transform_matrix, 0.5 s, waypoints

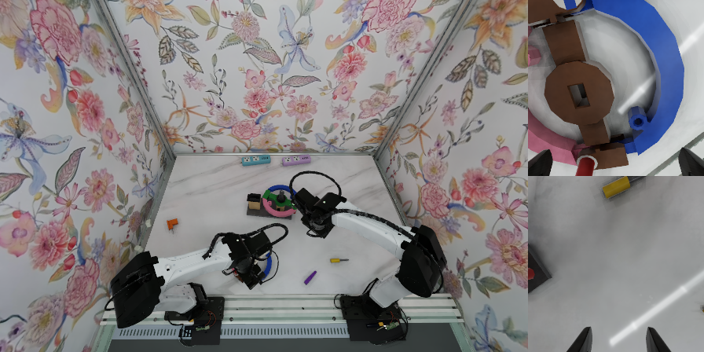R 256 -135 119, 30 -15 -94, -66 -74 -9, 39. L 114 125 54, 7 -7 -99, -75 -66 -1, 92. Camera -128 70 892, 63 -1 -77, -1 -100 0
right matrix: 0.686 -0.663 0.299 0.256 -0.651 -0.743 -0.153 -0.135 0.323 -0.090 -0.942 0.119; gripper: 0.039
left matrix: 0.652 -0.755 0.074 0.114 -0.752 -0.656 -0.070 0.125 0.102 -0.010 -0.995 0.054; gripper: 0.092

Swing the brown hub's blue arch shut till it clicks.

right matrix: 0.681 -0.677 0.280 0.276 -0.674 -0.728 -0.122 -0.127 0.287 -0.106 -0.952 0.128; gripper: 0.040
left matrix: 0.659 -0.749 0.064 0.108 -0.747 -0.662 -0.057 0.126 0.085 -0.010 -0.996 0.043
